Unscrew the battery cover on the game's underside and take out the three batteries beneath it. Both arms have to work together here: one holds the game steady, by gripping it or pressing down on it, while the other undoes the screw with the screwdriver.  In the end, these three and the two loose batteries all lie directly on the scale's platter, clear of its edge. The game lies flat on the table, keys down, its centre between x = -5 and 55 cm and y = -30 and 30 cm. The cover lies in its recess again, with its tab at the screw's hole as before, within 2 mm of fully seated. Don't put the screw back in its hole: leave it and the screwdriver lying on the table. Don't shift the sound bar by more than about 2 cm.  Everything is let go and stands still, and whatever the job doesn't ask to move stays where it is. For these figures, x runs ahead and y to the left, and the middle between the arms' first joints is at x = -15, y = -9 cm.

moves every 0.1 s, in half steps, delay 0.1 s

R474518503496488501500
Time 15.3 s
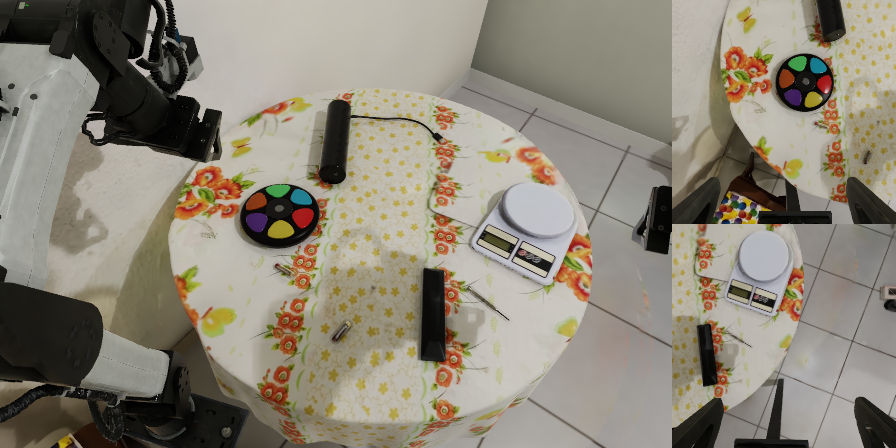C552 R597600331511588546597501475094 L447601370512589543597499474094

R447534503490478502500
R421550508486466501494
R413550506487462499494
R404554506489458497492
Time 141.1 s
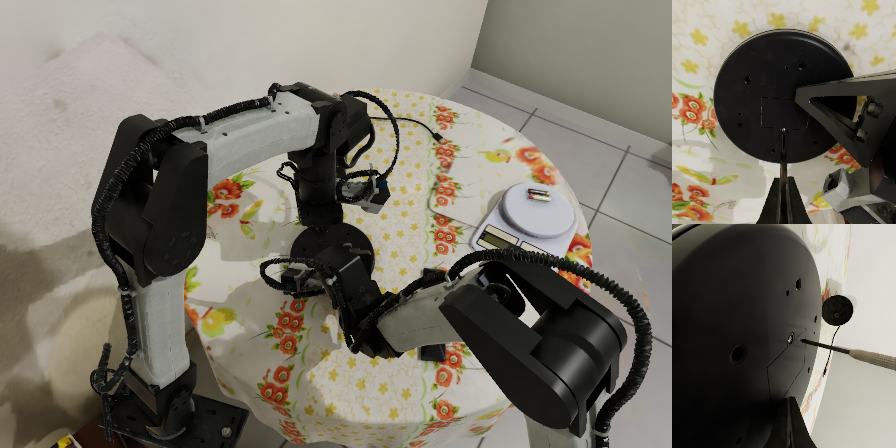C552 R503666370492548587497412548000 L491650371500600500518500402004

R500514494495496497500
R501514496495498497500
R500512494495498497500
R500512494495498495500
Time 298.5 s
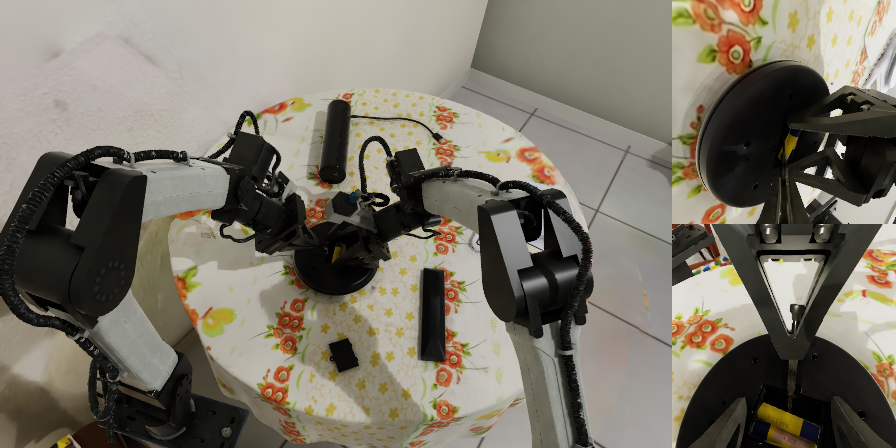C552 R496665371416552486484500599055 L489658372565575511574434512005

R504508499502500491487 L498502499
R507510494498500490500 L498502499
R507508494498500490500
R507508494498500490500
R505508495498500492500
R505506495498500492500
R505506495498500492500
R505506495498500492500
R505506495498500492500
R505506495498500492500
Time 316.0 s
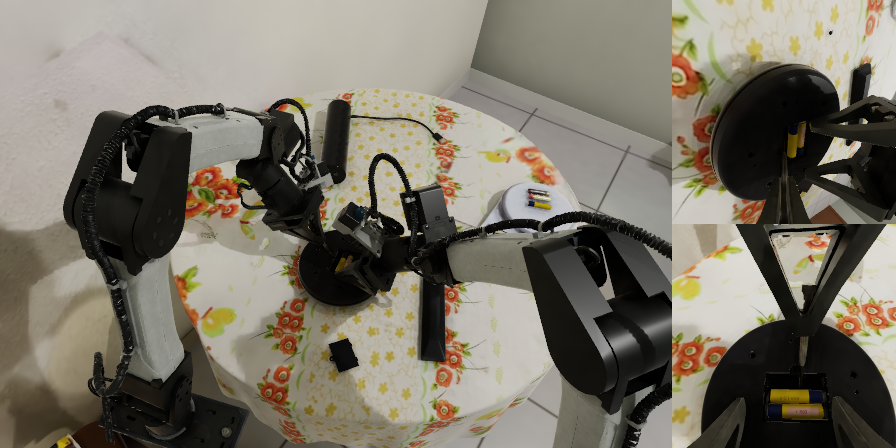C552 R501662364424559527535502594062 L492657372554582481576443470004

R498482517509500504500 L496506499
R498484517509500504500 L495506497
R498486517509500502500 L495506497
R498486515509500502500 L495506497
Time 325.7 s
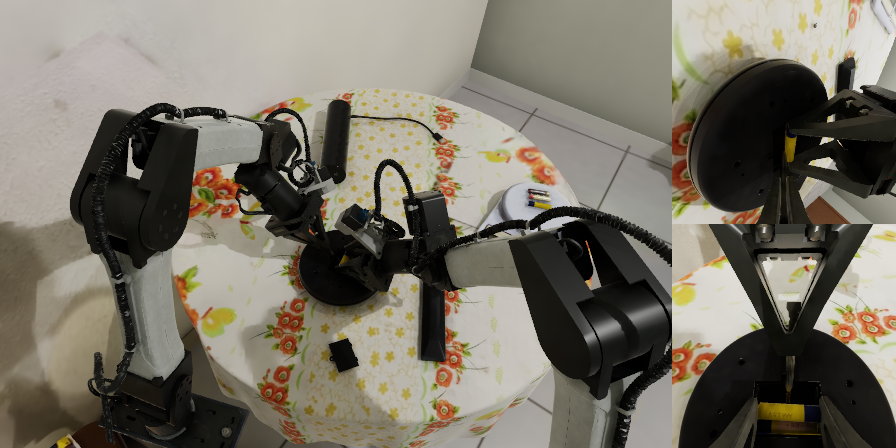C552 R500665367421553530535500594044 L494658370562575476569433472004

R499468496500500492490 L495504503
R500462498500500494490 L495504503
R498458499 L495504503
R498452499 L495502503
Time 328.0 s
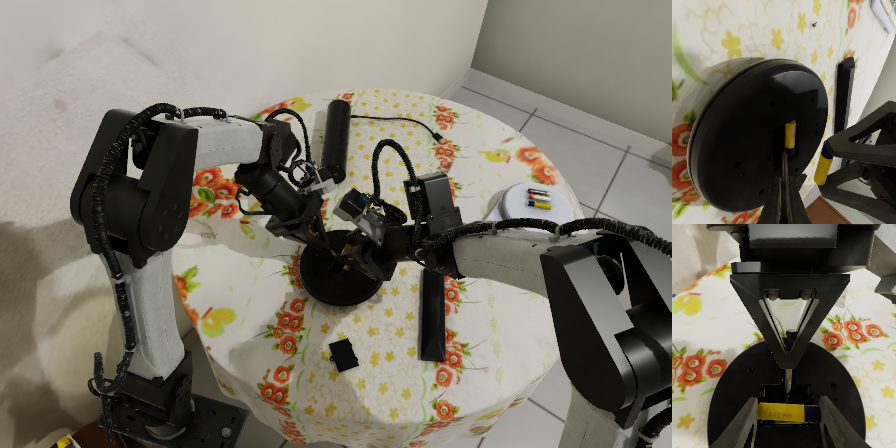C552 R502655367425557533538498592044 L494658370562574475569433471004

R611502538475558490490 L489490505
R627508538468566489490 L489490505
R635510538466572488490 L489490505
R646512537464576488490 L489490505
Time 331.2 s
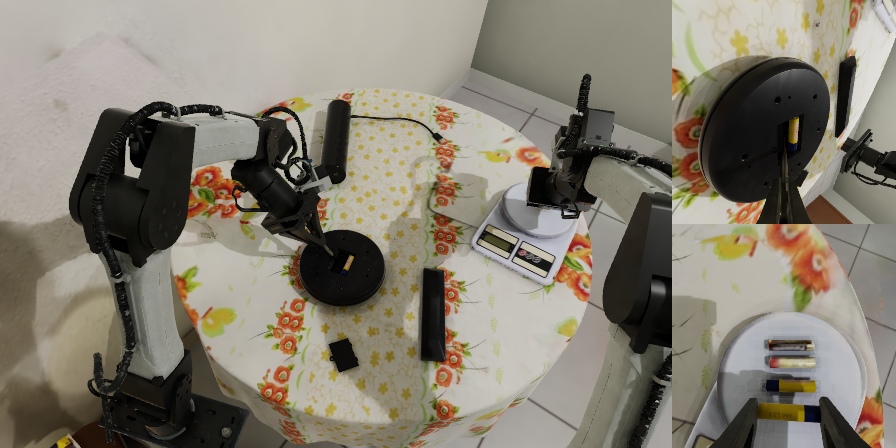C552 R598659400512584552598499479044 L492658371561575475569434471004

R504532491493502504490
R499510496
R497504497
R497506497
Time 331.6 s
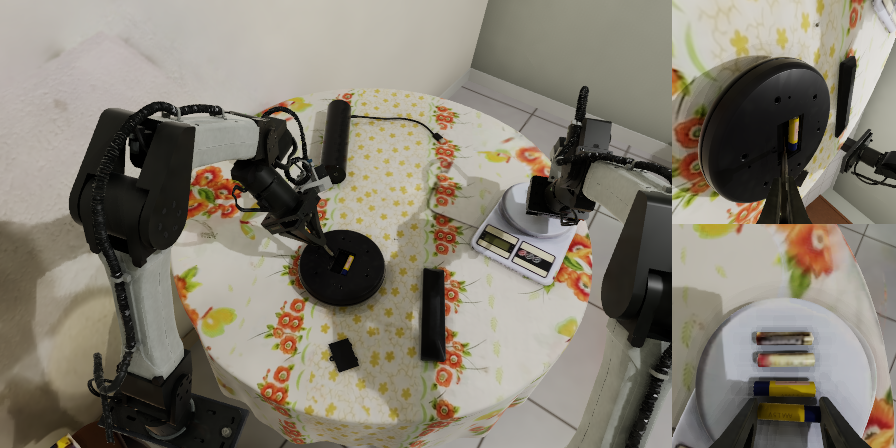C552 R599664399511586550598500478044 L492658371561575475569434471004

R497504497
R497504497
R497504497
R497504497
R497504497
R497504497
R497504497
R499504496
R499504496
R499504496
R497504497
R499504496
R500504498
R500504498500500500514
R500504498
hold
R501494504501498498490
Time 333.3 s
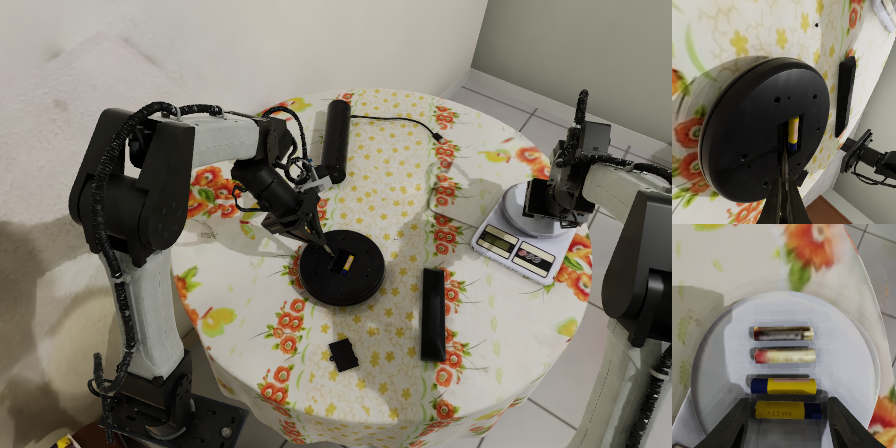C552 R599665398511587549598500478056 L492657371561575475569434471004

R501494504501500498490
R503494503501500498494
R505494503
R505494503
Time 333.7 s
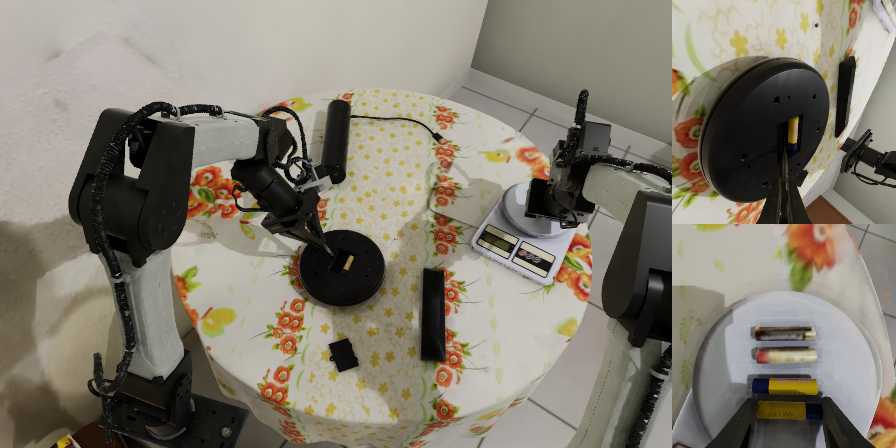C552 R599665399510587549598500478048 L492657371561575475569434471004

R505494503
R503494503501500498509
R503494503501500498509
R501494504501500498506
R503496503
R503496503
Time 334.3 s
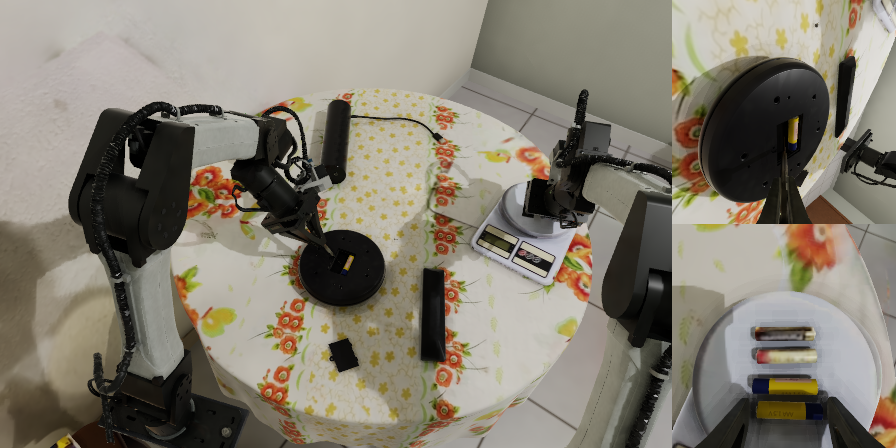C552 R599665399511587549598500478056 L492657371561575475569434471004

R503496503
R503494503
R503496503
R502478501
R502462501
R499438504502496500500
R496412507504494501500
R467402517515474502500
R439404520526454504500
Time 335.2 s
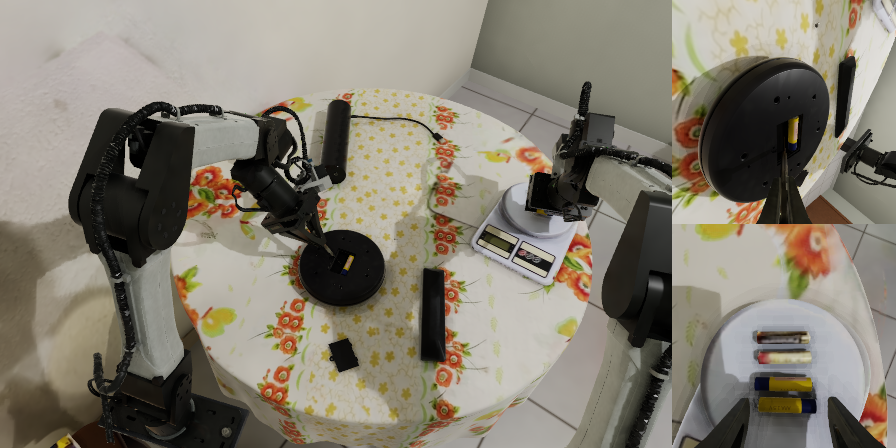C552 R599661399511587549598499479056 L492657371561575475569434471004

R408420503529438507500
R382426491531430509500
R361434482534422510500
R352436478536418512500
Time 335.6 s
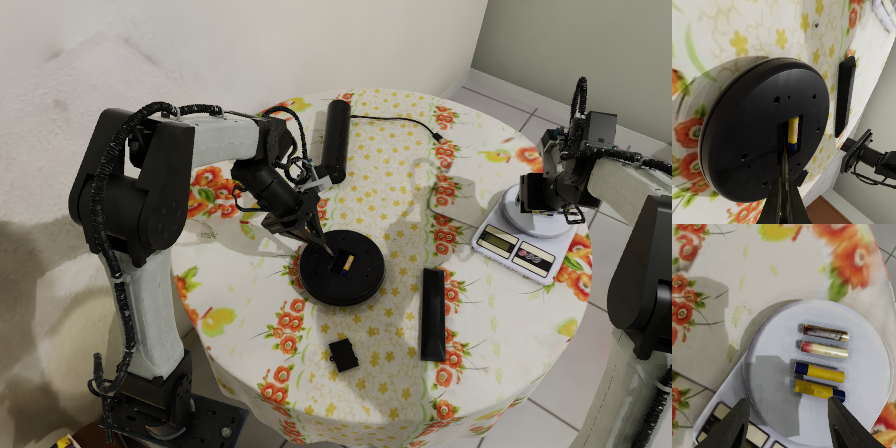C552 R587657396494584554600503506056 L492657371561575475569434471004

R346438471540414512506
R345438465541414514506
R344438461543414516505
R343438459546414517500
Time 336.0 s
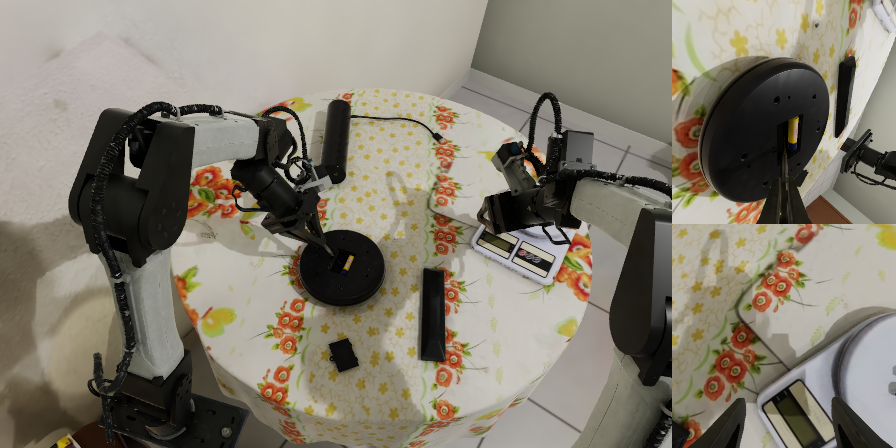C552 R569658389472579554592507538062 L492657371561575475569434471004

R343440457546414519500
R344442455547414521500
R348442452547416523500
R350444447545418524500
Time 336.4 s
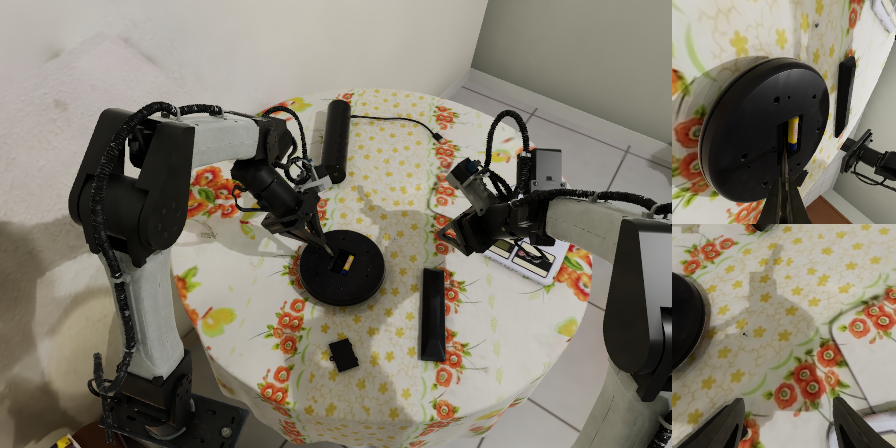C552 R545659381444569545567506574063 L492657371561575475569434471004

R366446466541436523500
R379450485534454520500
R385460484525470516500
R384476474514480515500
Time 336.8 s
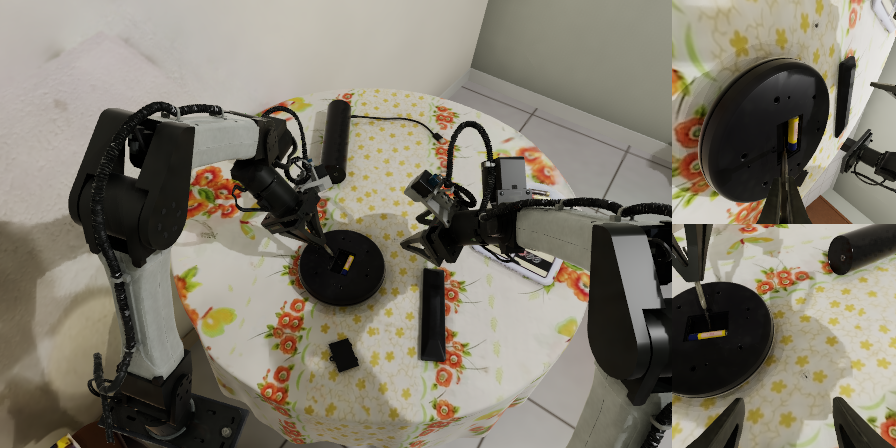C552 R529656377431561539548499588063 L492657371561575475569434471004

R382482460510484514500
R387478461507488513500
R404480464509488512500
R419482467511488512500
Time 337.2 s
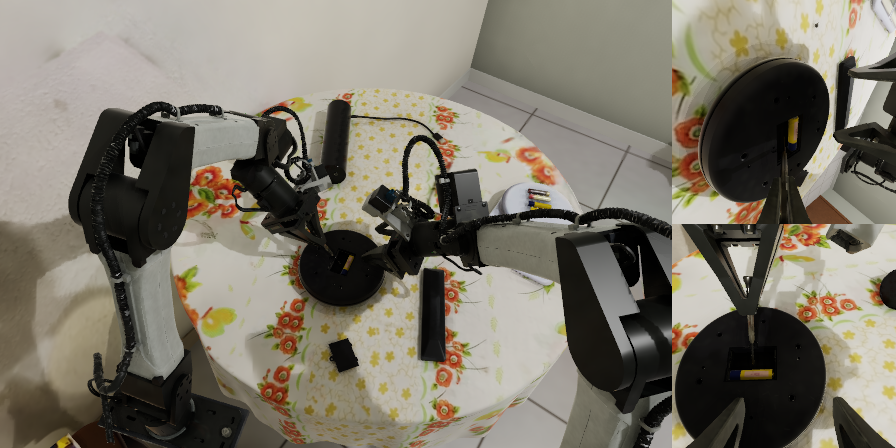C552 R511658370425558532538498592063 L492657371561575475569434471004

R453502471504492507500
R478520477497496505500
R491512488497498505500
R494508493497500505500
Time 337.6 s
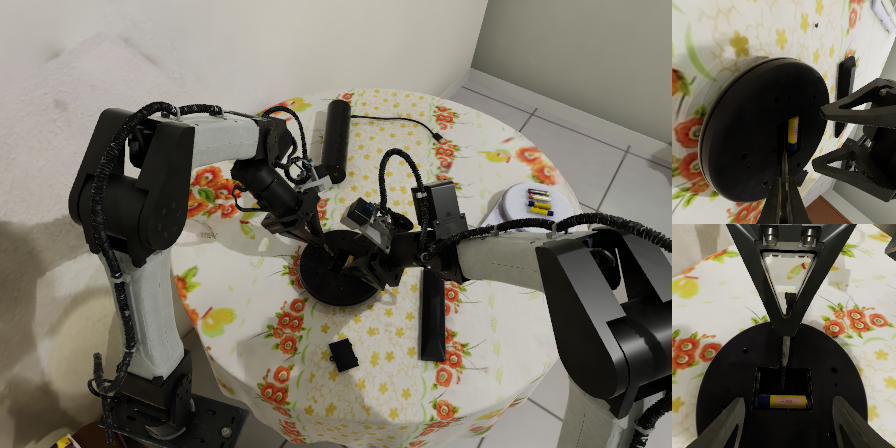C552 R505660366424558530534497594063 L492657371561575475569434471004

R494498493498498507500
R493492496500498506500
R492492494500498506500
R492492494500498506500
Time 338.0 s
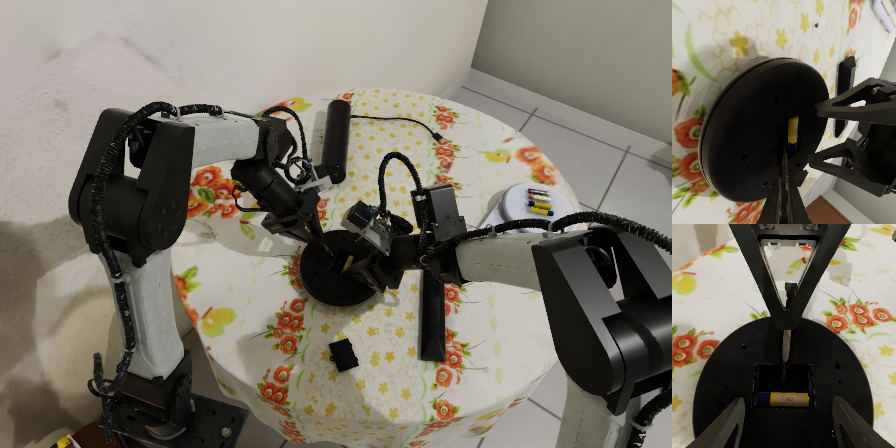C552 R505662366424558530535498594063 L492657371561575475569434471004

R492494494500498506500
R492492494500498506500
R493492496
R493492496
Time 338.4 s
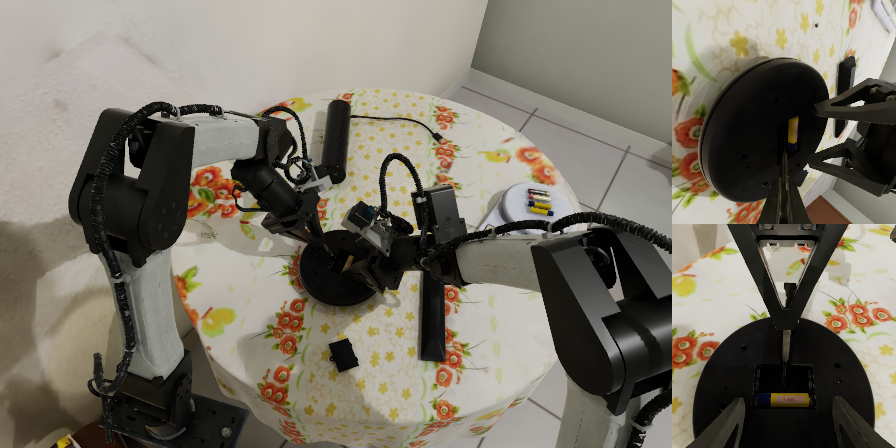C552 R505662366423557530536499593063 L492657371561575475569434471004

R495494495
R497496497
R500496498
R500496498
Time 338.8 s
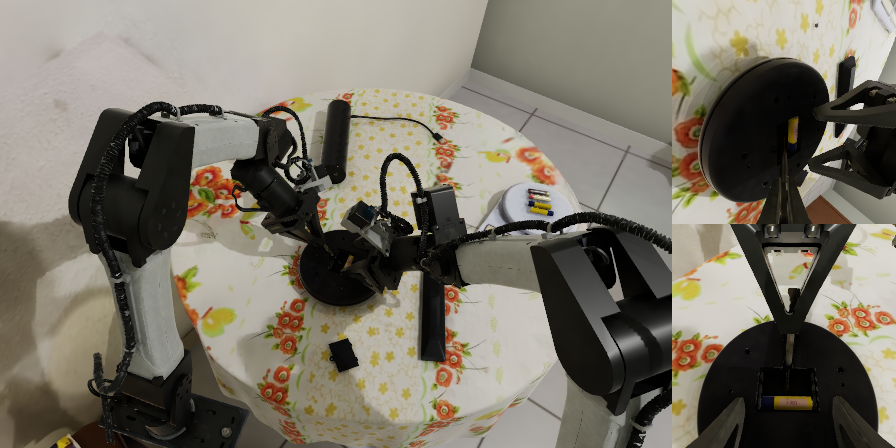C552 R504661365422556529535499594063 L492657371561575475569434471004

hold
hold
R498508500500500500505 L500504500
R495520503500500498505 L502506500500498500496
R495526503 L502508500500496500496
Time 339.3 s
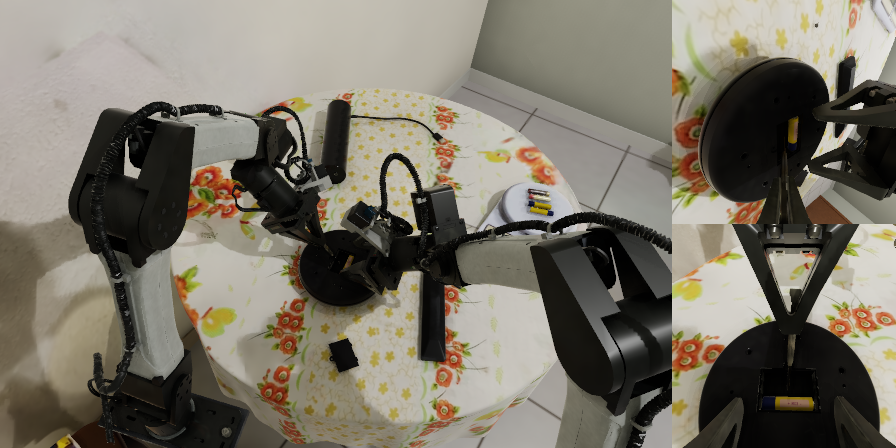C552 R504661365422556529534499594068 L492657371561575475569434472004

R495534503 L502510500
R502542500495502497500 L502510500
R509548494490502494500 L501510498
R512552489488504493500 L501512496500498500496
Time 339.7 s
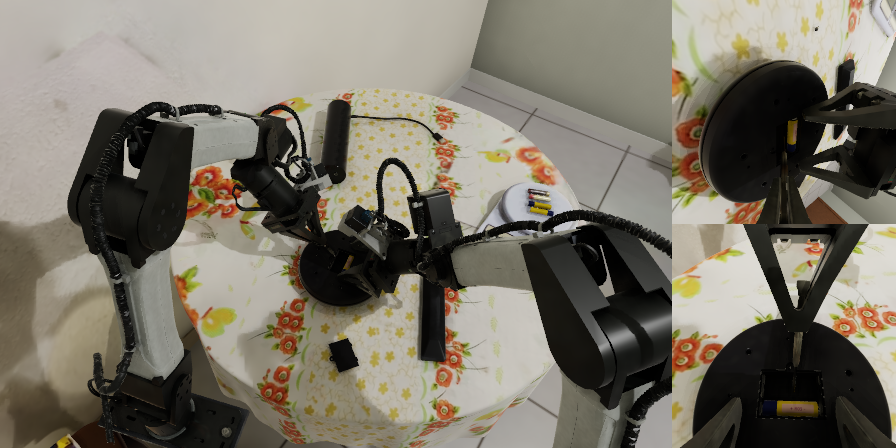C552 R503665365422556528534500594068 L492657371562575476570434473004

R514552488485504491500 L499512496
R516564483481506488500 L499510496
R520576481478506487500 L500506500
R525586475473508484500
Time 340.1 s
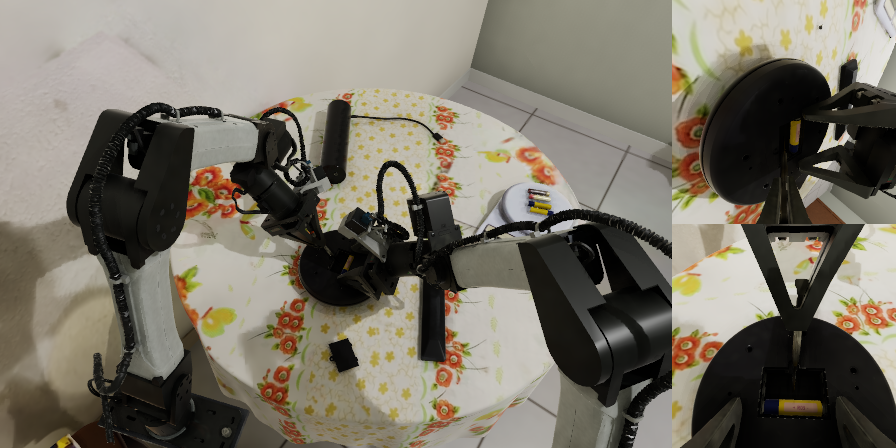C552 R503665365422555528534500594068 L492658371562575477570434473004

R528594472471508483500
R529598470468508481500
R531596469468508479500 L503500497
R531594469470510479500 L507496496
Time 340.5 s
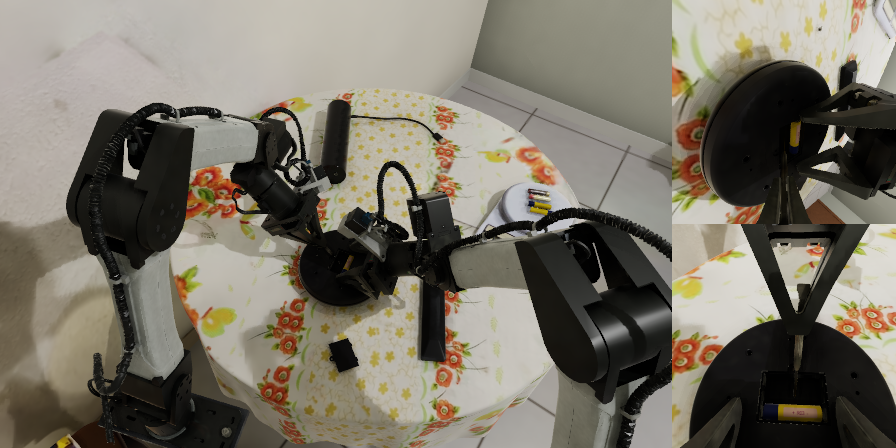C552 R502665365420554528533500594068 L492658371562575477570434473004

R531594469469510477500 L509498496
R531594469469510477500 L511498495
R531594469470510479500 L515498492
R531594467468508479500 L516498492
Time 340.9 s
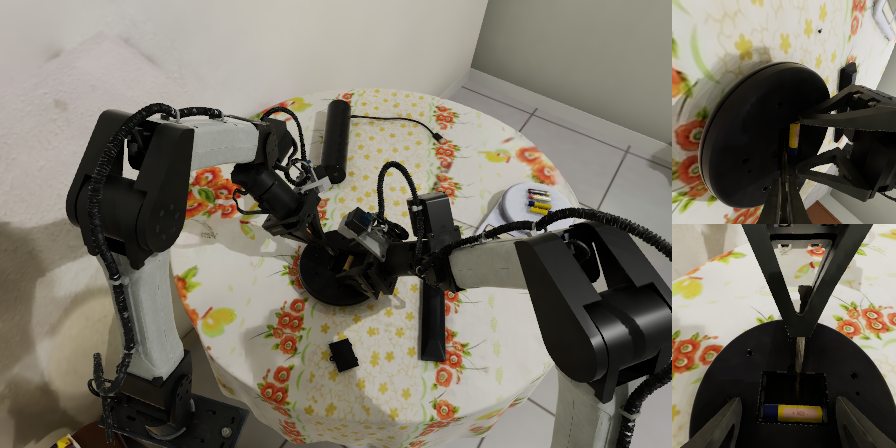C552 R502665365420554528533500595068 L493658371562575478570434474004

R531594467468508479500 L516498492
R531594467470510479500 L515498494
R533596469469510477500 L511498495
R531594469469510477500 L511498495
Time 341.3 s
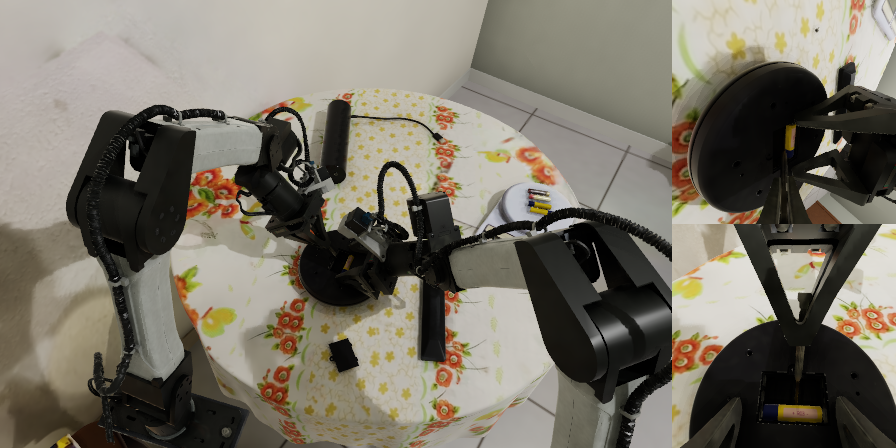C552 R502665365420554528533500595068 L494658370562575478571434474004

R531596467467510477500 L511498495
R531594469470510479500 L511498495
R531594467468508479500 L511498493
R531594467468508479500 L509498494
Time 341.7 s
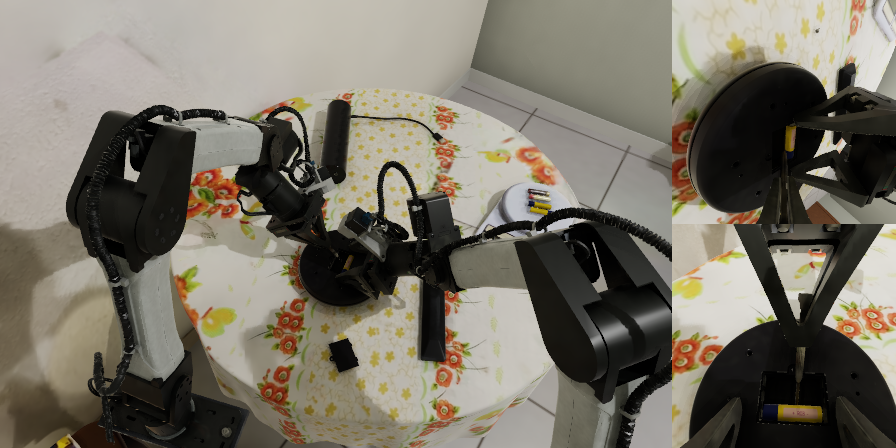C552 R502665365420554528533500595068 L495658370562576478571435474005

R531594469470510479500 L507500494
R531594469469510477500 L505500497
R531594469469510477500
R531594469470510479500
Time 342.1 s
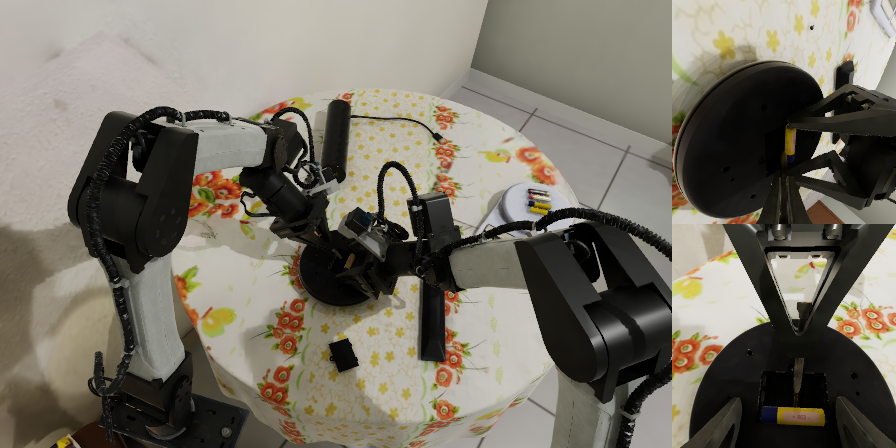C552 R502665365420554528533500595068 L496658370561576477570435473005

R531594467470510479500
R531594467470508479500
R531596467467510477500 L500502500
R533594467467510477500 L501506498
R529578474475508482500 L501506498
R524562481480508485500 L501506498
R521550486484508485500 L500506500
R520542491486508487500 L500506500
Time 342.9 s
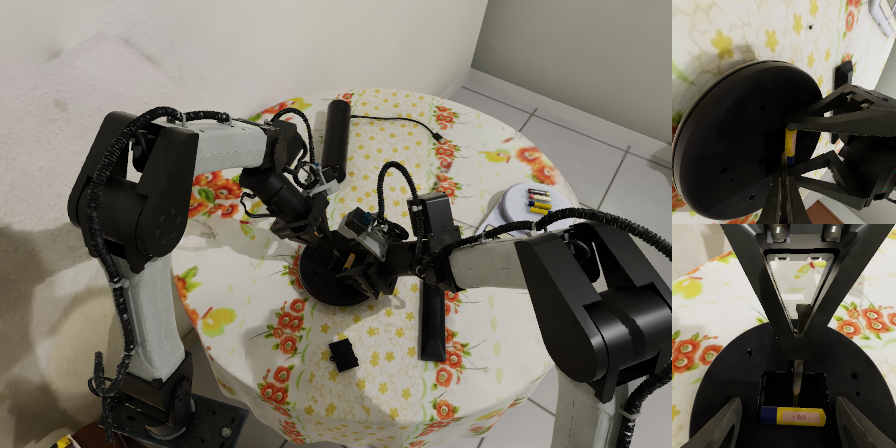C552 R502665365420553528533500595068 L496658369562575477570434473005

R519536493489508488500 L498506500
R519536493489508488500 L498506500
R516530496491508488500 L500506500
R516524498493508489500 L500506500
R515518500496508491500 L498506500
R513514503496506491500 L498506500
R512508505498506492500 L498506500
R510506506500506492500 L498506500
R512506505498506492500 L498506500
R512506505498506492500 L498506499
R510506506498506492469 L498504499
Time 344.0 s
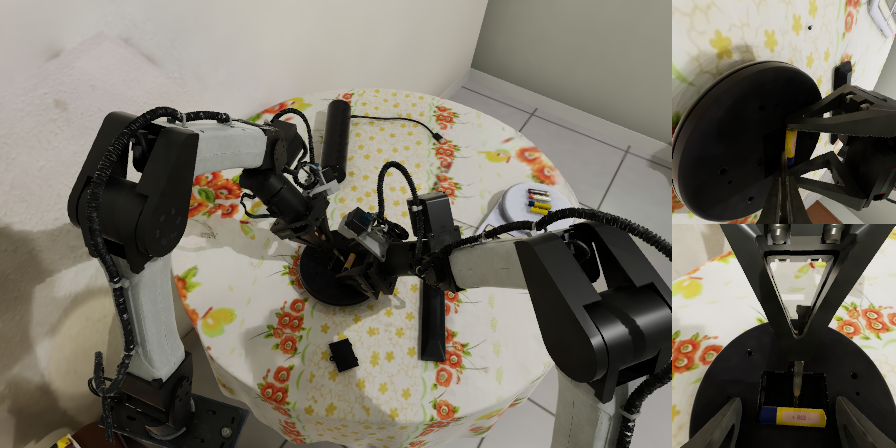C552 R502665365420553528533500595068 L497658369563575477570433473005

R510504506498506492469 L498504499
R510504506498506492483 L498504499
R509506504499506494493 L498504500
R509504504499506494493 L498504500
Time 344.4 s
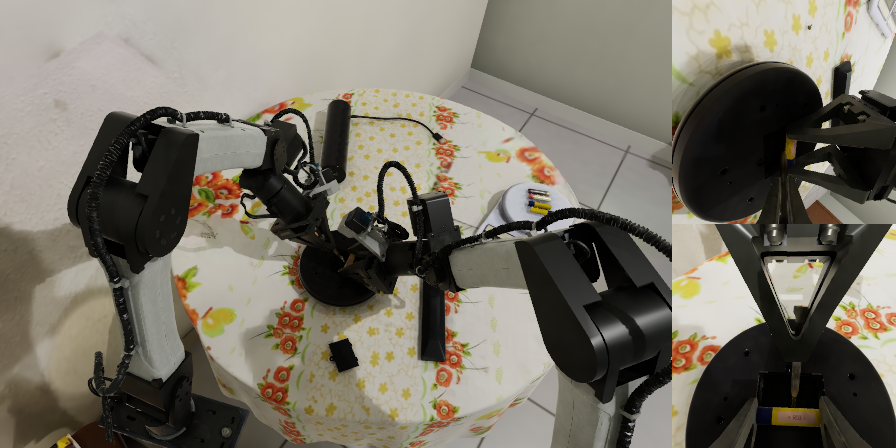C552 R502665365421554528533500594044 L497658369563574477569433473005

R509504502499504494493 L498504500
R507504502 L498504500
R507504502 L498504500
R505504503 L498504500
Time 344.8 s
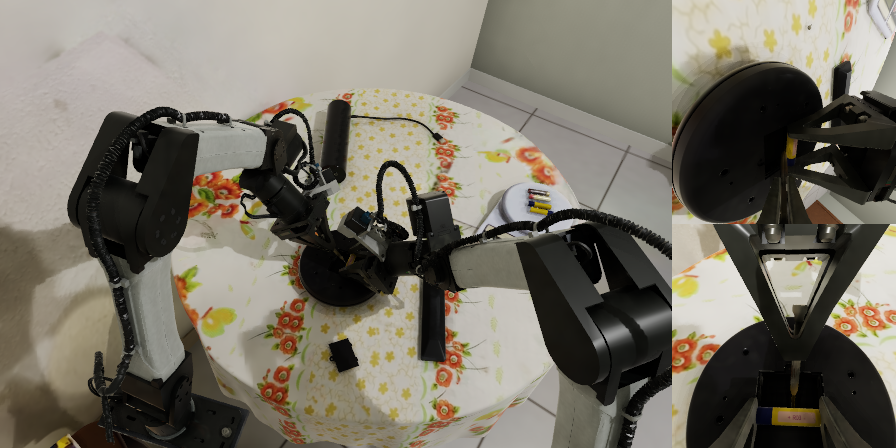C552 R502665365422555529534500594044 L497658369563574477569433473004

R504504501 L496504501
R502502501 L496504501
R502502501 L498504500
L498504500
L498504500
L496504501
L498504500
hold
R502498500 L498504500
R502496501 L496504501
R502490500 L496504501
R502486501 L498504500
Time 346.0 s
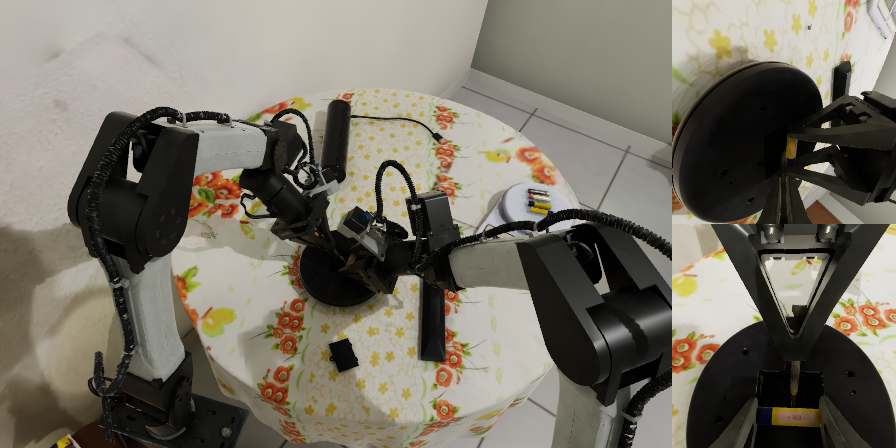C552 R502665365422556529535500594044 L497658369563574477569433473004

R502478501 L498504500
R500472500 L498504500
R500468500 L498504500
R498464500 L496504501
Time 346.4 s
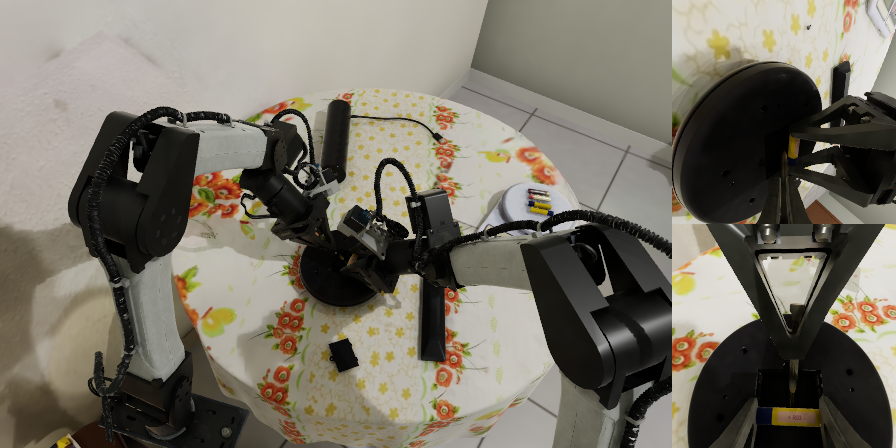C552 R503664365424559529536500593044 L497658369563574477569433474004

R494460501503498505490 L496504501
R493454504506496507490 L496504501
R489448507509496510490 L496504501
R486446510509494512490 L498504500
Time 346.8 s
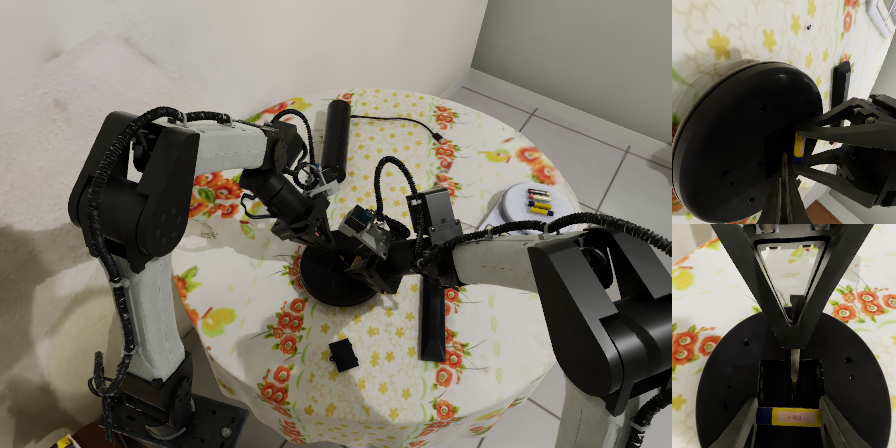C552 R505664364427562528538502593044 L497658369563574477569433474004

R485446512512494514490 L496504501
R483448515514494513490 L496504501
R483448515514494513490 L496504501
R483448515514494515490 L498504500
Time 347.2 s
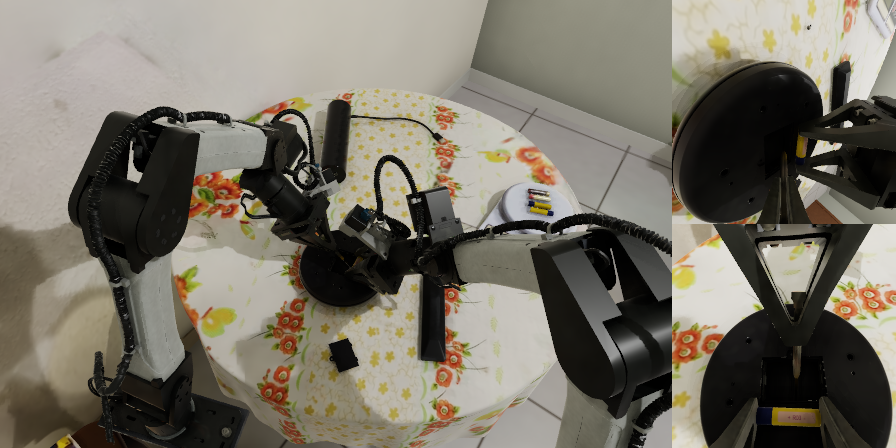C552 R505664363427563528538503592044 L497658369563574477569433474004

R483448515514492515490 L496504501
R483452513514492513490 L496502501
R485462512511494512490 L496504501
R489478507508496508490 L496504501
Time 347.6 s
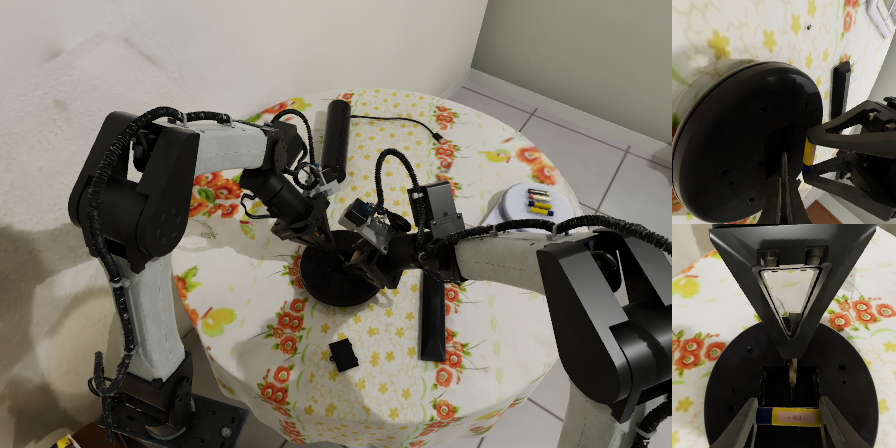C552 R504660365425560529537501593044 L497658369563574477569433474004

R495490503503496505490 L496504501
R498496500 L498504500
L496504501
L496504501
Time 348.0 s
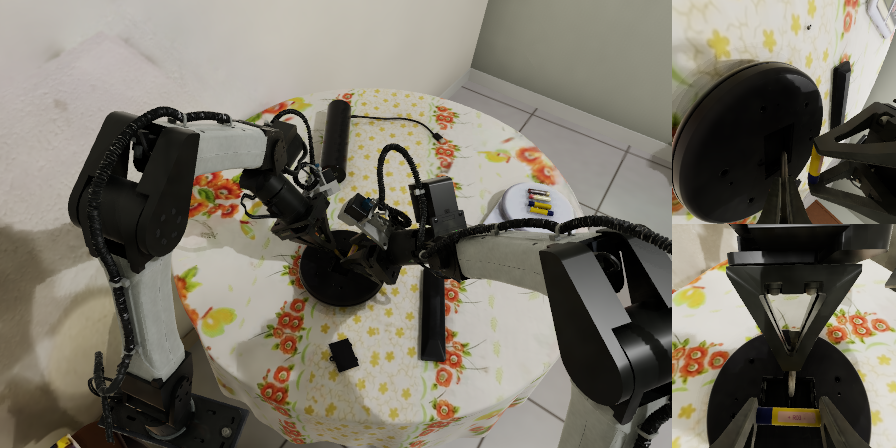C552 R503657365423557529535500594044 L497658369563574477569433474004

L496502501
L496502501
L496504501
L496504501
R500504500 L496504501
R500504500 L498502500
R500504500 L496504501
R500506500 L496504501
R502506500 L496504501
R501506498 L498502500
R501506498 L496504501
R501506498 L496504501
R501506498 L496504501
R509492502498506499490 L492496502
R517476504498510499490 L488488503
R542478512492522494490 L481480505
R567478518487534491490 L471470509
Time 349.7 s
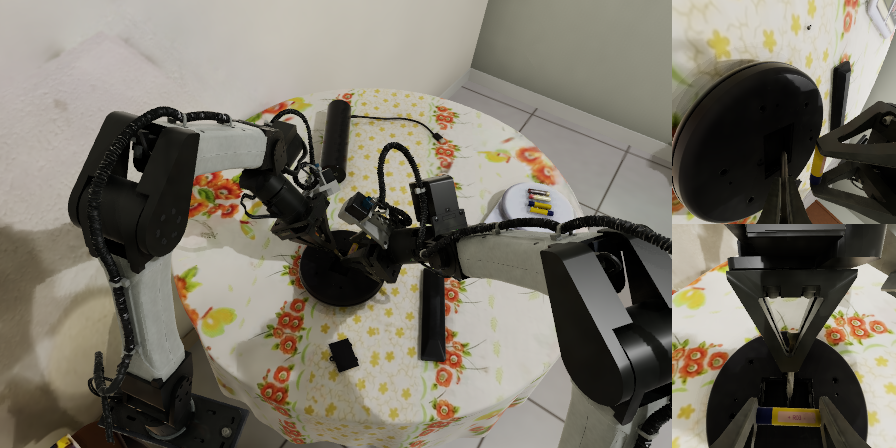C552 R504656366423557530536499593044 L497658369563574477569433473004

R589486527481548490490 L464460511
R602496528476556487490 L464450511
R614504527470564487490 L473436509
R624508524467570486490 L485422506500504492496
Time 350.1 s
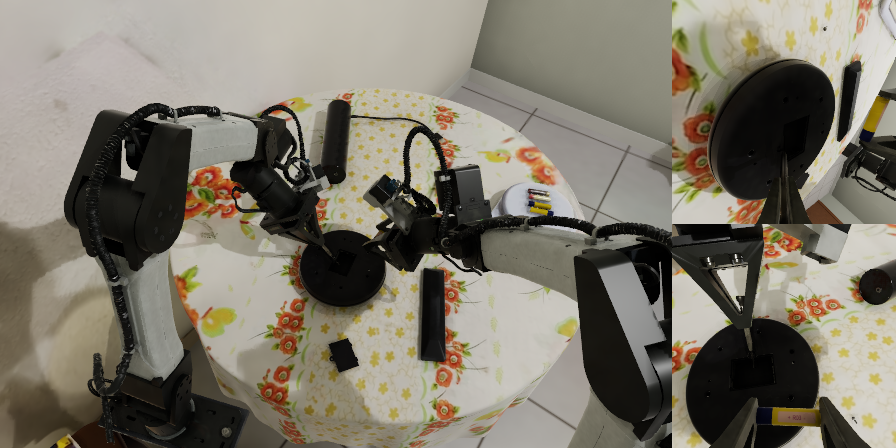C552 R518653372435562543556502583044 L490657372559577478573437474004

R633506526468576487490 L508418516515510484496
R638500531470580487490 L527420524527516475496
R641496534470582487490 L551426545548526463496
R643494534472582488490 L572426564569534454496
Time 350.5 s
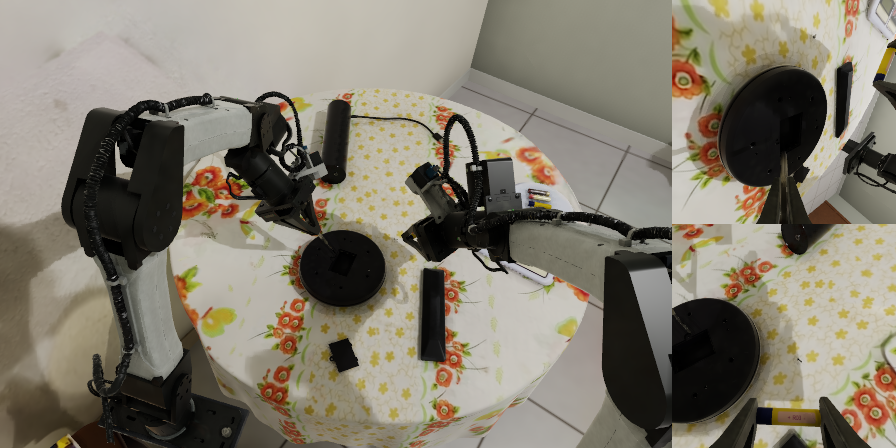C552 R537654378456572554582507557044 L490653375560578480570437466004

R644496530472584488490 L589424574581540444496
R646506523470584489490 L601422571585544443496
R646516521470584489490 L604428560583548444496
R646528521468584487490 L602436551581550444496
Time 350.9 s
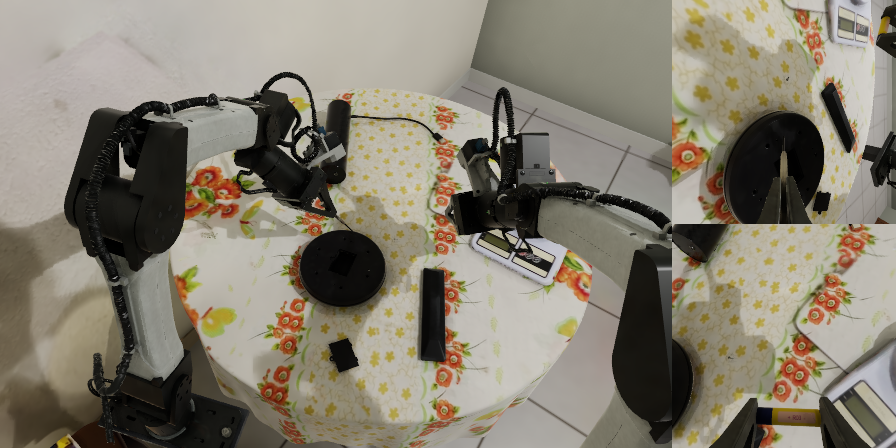C552 R555648385478576561596506527044 L499650383569572493554443438004

R642540516466580490490 L598448543577550447496
R639542510466574490490 L594456538576550448496
R633536505473556492490 L594456536576550450496
R629532504478538493490 L593454534578552449496
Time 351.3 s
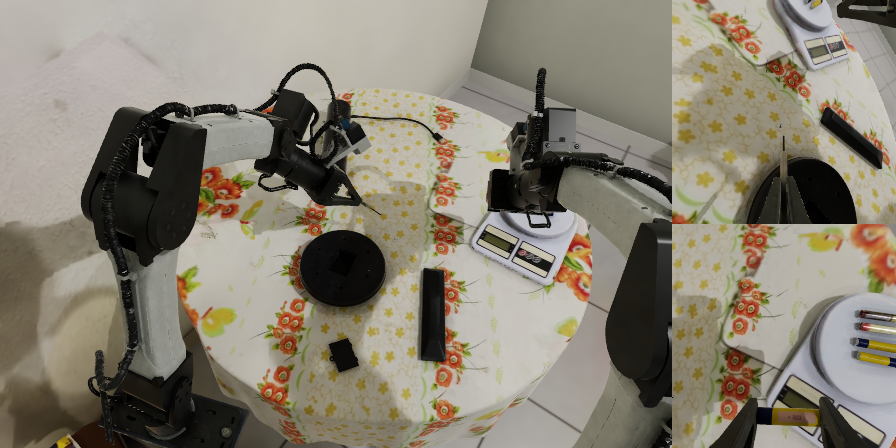C552 R575648392501582557600504493044 L510650390579561499530460414004

R615532506484522496490 L590456531578552449496
R599530510488512495490 L587458527576552450496
R570536517495504495490 L581470527559542456496
R550542525499502494490 L575478528546534463496
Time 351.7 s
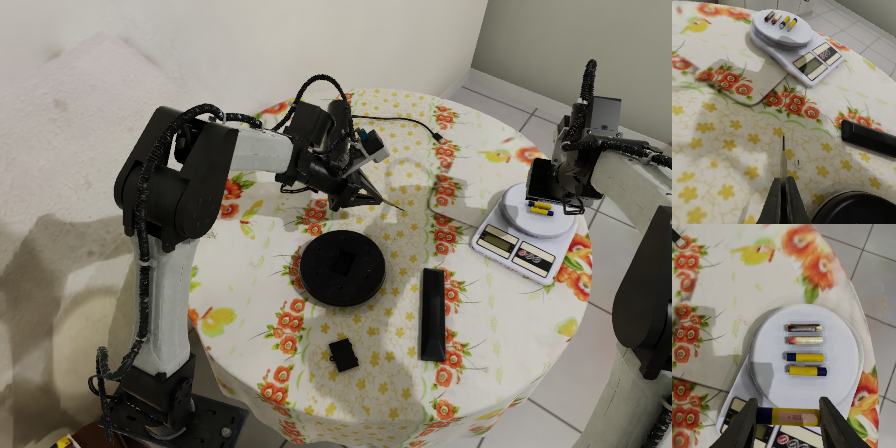C552 R594648396511583555598502479044 L520655395587550499508483402004

R523566509493500498490 L581480533533528469496
R508582498490500501490 L585478534526526473496
R504580491490500501490 L591470541526522473496
R502582485488500501490 L591464543524518473496
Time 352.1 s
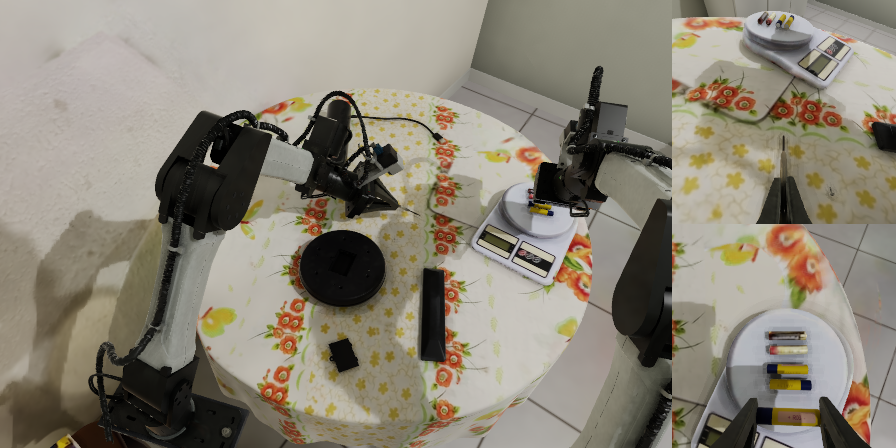C552 R598653397512583554598500478044 L529664400589546496499493400004

R502580483488500501490 L569472530519516477496
R500576485488500503490 L545482515512514481496
R500566485490500502490 L526486504506510484496
R503556489490502502490 L518498498501510487496
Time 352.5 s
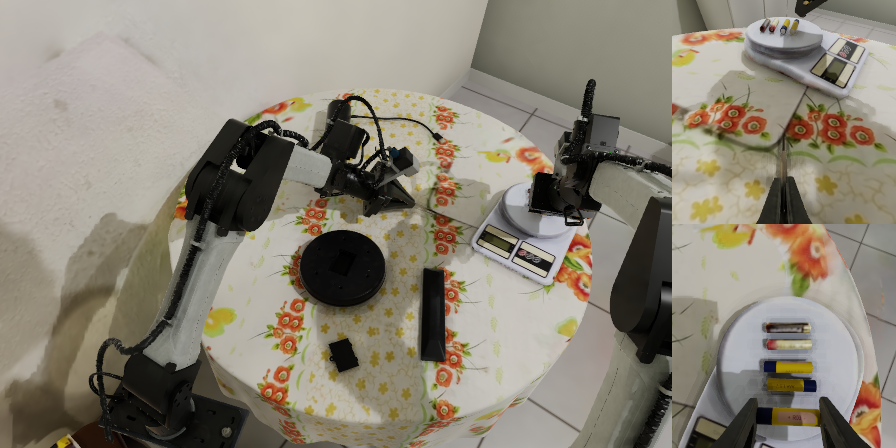C552 R597658396511584552598500479044 L538668404591541495495500400004

R503550487492502500490 L513496495499508490496
R503546489492502500490 L511494495498506492496
R503544487492502500490 L509492494497506495496
R503544487490502501490 L509492494495506497496
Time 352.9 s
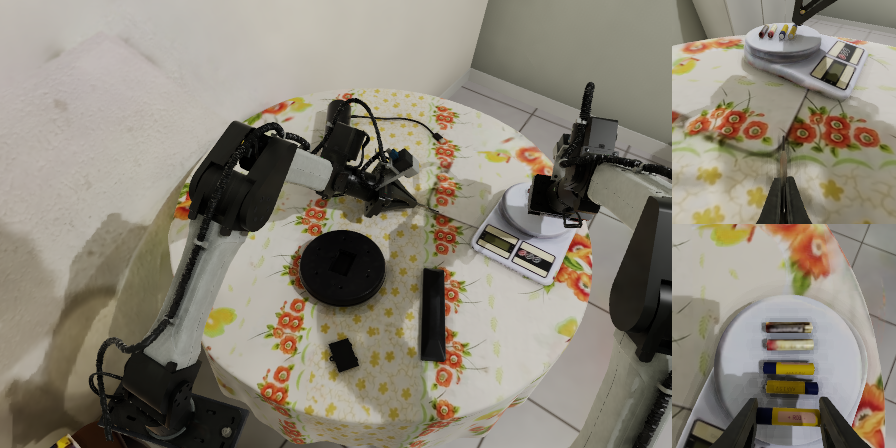C552 R598659397511584553598500479044 L538668405592539495493502400004

R503542487490502501490 L508492492495504497496
R503528489494502500490 L508492492495506497496
R504512493 L506492492495504497496
L506492492495504497496
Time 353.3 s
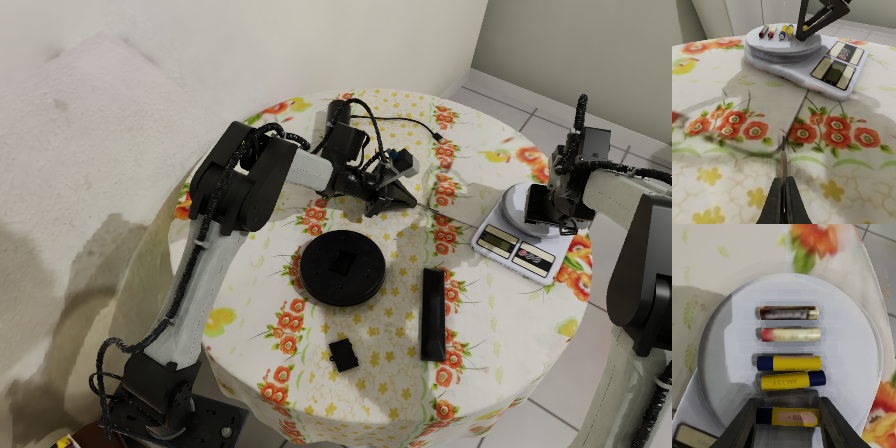C552 R597665395511586550598500479044 L539668405592538494493502400004

L506492492
L504492493
L505492495
L503492497
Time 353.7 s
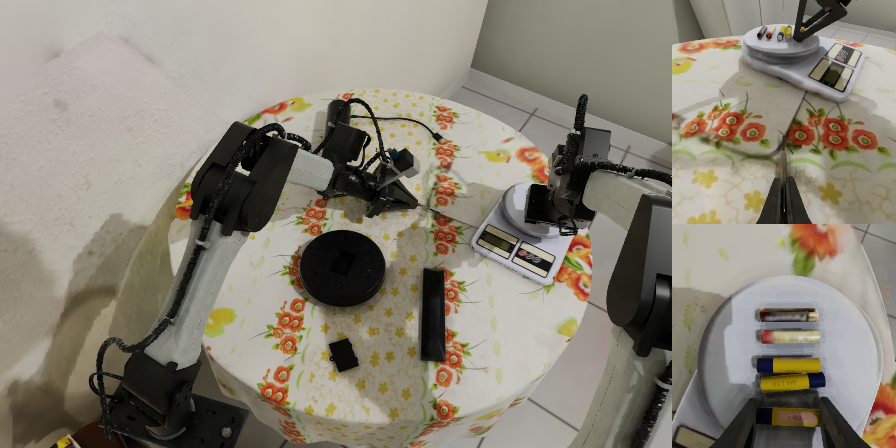C552 R597665395511586550598500479044 L539668404592538493492500400004

L502492500
L500492502
L500492502
L501492504
L501494504
L501492504
L501494504
L500494502
L500494502
L500494502
L500494502
L501494504
L501494504
R500498498498500500514 L501494504504500499522
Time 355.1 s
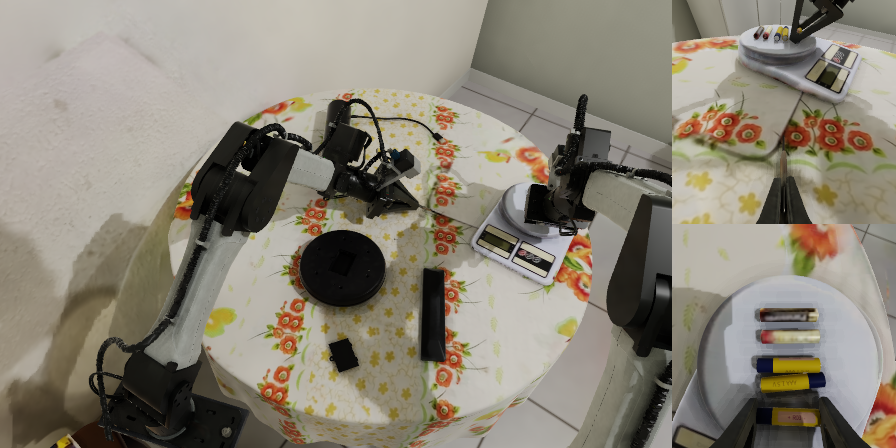C552 R597665395511586550598500479044 L539668404592538492492499400005

L501494504504500499522
L501494504504500499516
R494498500500498502490 L500496502
R494498500500498502490 L500496502
